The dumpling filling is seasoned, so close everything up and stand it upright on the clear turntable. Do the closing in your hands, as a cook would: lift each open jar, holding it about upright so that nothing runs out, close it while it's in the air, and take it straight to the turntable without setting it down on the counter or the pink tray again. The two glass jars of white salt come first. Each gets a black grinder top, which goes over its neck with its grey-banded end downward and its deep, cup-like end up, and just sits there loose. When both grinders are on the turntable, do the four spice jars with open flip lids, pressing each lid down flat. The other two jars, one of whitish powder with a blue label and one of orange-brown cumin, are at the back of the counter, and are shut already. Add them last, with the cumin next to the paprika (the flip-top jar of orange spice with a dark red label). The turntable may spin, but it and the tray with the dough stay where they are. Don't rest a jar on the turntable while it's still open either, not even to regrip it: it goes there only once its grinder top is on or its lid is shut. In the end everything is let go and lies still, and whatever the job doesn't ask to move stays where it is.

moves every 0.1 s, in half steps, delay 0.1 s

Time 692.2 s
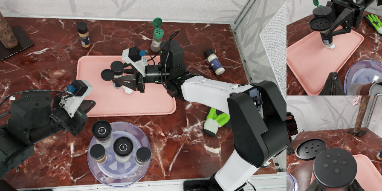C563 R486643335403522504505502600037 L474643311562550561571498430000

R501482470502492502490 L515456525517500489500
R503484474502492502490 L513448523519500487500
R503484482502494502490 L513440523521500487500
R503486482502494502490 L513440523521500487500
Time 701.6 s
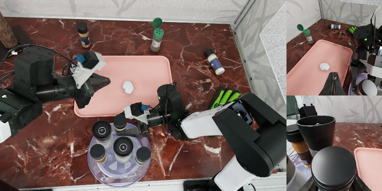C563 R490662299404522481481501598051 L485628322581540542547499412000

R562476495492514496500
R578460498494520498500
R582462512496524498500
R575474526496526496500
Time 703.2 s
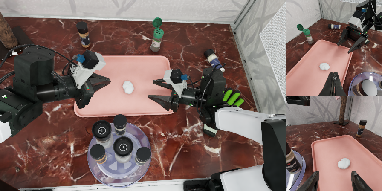C563 R518651330408524531531499595057 L485628322581540542547499412000

R538500576500532498500
R539502574498532498505
R542504576498532498505
R550504588498536498500
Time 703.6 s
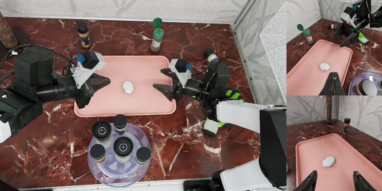C563 R524651341413525543544498590062 L485628322581540542547499412000

R542502576500530498500
R543504574498530498500
R544504576498532498500
R552502587498536500500
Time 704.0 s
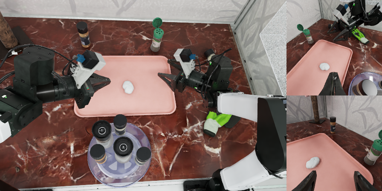C563 R530652353420526554555498583064 L485628322581540542547499412000

R547504572498532500500
R547504574500532500500
R546504578500532500500
R550502590502534500500
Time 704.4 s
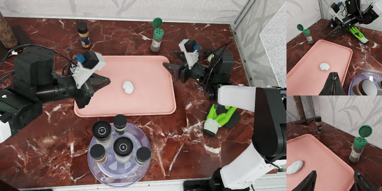C563 R536653364428527564566498575064 L485628322581540542547499412000

R545502574502530500500
R529512567500524502500
R513520561500518502500
R505524560500516502500
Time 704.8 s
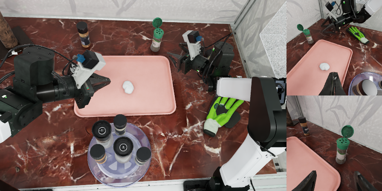C563 R540654375435527571573498568064 L485628322581540542547499412000

R504522552500514502500
R500514542500512502500
R499506528502508502500
R493508518
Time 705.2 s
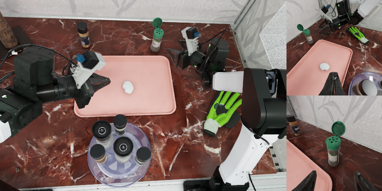C563 R541658382438528574576499564064 L485628322581540542547499412000

R492512510500504502500
R490516510
R488516507498502500500
R488514507
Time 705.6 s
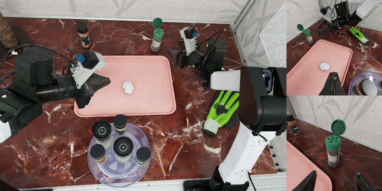C563 R540660383438528573576499565064 L485628322581540542547499412000

R488514507498502500500
R492514508
R496512506
R498510504
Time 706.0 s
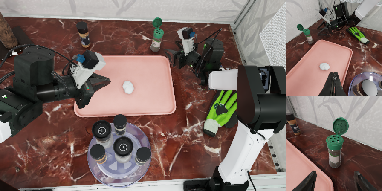C563 R539661384438529573576500565064 L485628322581540543547499412000

R498508504
R498508504
R498508504
R498506504
hold
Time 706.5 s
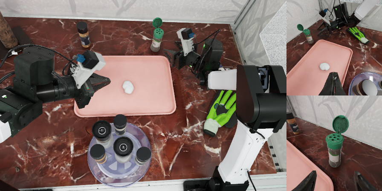C563 R539662384438530573576500565064 L485628322581540543547499412000

R500496502
R500496502
hold
hold
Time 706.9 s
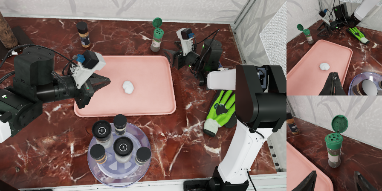C563 R539662384439529574577500564064 L485628322581540543547499412000

hold
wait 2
R483510521498500500500 L512502511504498500500
R466522544496502500500 L523504521506496498500
R468522541 L523502519506496498500
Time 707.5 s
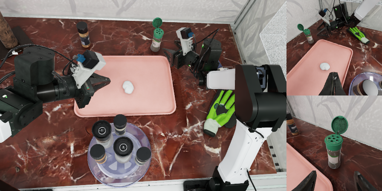C563 R537662386439528574577499564064 L485629322581540543547499412000

R464530542492502500500 L543506526506498494500
R464534544492504500500 L561506533508500492500
R472528543492504500500 L557504533508500492500
R470530535492502500500 L547506524506502494500
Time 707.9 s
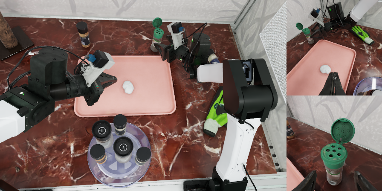C563 R530664394438528574577499564064 L491634326580541544548500412000

R473530529492500500500 L537502516506502494500
R483518523496500500460 L526502507504504496500
R491510512498500500460 L514508499500504498500
R500508500498500500460 L506502496
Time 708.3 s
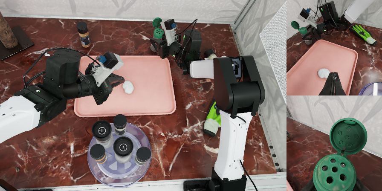C563 R525667399438528573576500565041 L495638329580541543548499412000

R504508500498502500465 L506496494
R504508500498502500465 L508496492
R504508500498502500465 L508496492
R502508498 L508496492
R502510498496500500490 L508496492
R502480500500500500490 L506496494
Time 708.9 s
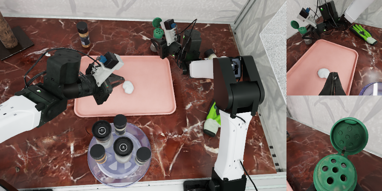C563 R525667399438528573576500565036 L495638329580541543548500412000

R500450500504500500490 L504498494
R502446502 L504500494
R498418498504498500490 L504502494
R496390494504494500490 L502502494
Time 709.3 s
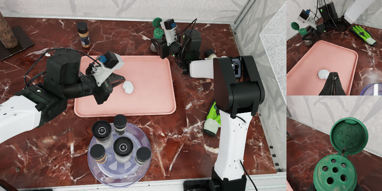C563 R525667399438529573577500564036 L496637329581540543547500412000

R494388496506494502490 L500504496
R489388469512484501490 L498504498
R483404441512472501490 L498504498
R480424415510464498490
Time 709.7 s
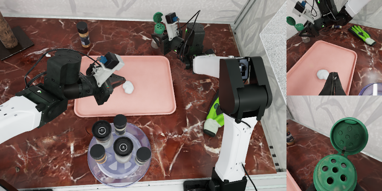C563 R525659397437530571575501566036 L496637328581540542547499411000

R479442401508460498490
R479452397508458498490
R479458395510458500490
R482460415510464500490
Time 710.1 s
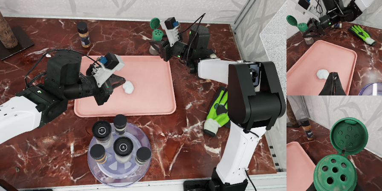C563 R521655384426531560563502578036 L496638328581540542546499411000

R482458413510466500490
R484458409510466500490
R483460395508464500490
R486460413508468502490
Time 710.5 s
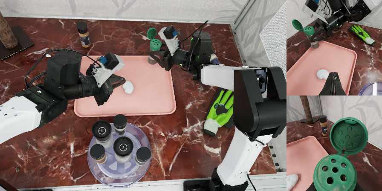C563 R519655372418531548552502586036 L496638328581540542546499411000

R486462411508468502490
R486468405506468502490
R485472391504466502490
R484468407506470502490
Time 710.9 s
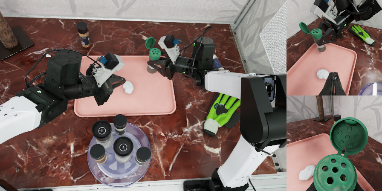C563 R518654360413531538541503591036 L496638328581540542546499411000

R482468405506468504490
R481472399506468504490
R481476391504466504490
R484476407504470504490
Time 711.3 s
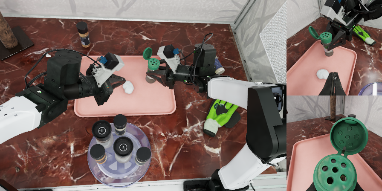C563 R516653348409531528530503595036 L496638328581540542546499411000

R484476419504472504490
R487478427504476504490
R487480429502478504490
R487480433502480504490
